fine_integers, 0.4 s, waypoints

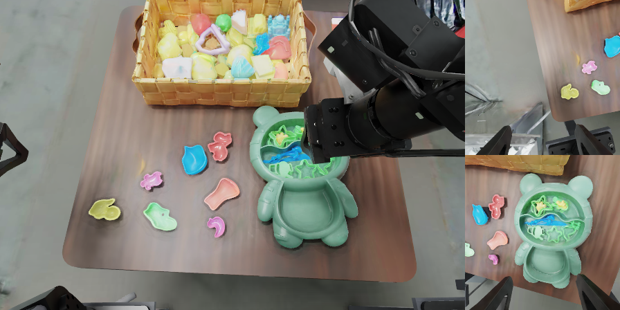R 238 -56 171, 25 17 -95, 14 -98 -14, 69. L 215 374 211, 33 -9 -94, -26 -96 0, 68. Camera 39 81 573, 41 0 -91, -1 -100 0
23781,-5551,17063,-29491,-1822,-3983,6931,21470,37439,21070,30250,-4048,5260,6789

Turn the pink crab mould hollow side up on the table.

23499,-12459,17033,-30564,-4050,-3826,7027,21413,37438,20884,30225,-4025,5174,6942
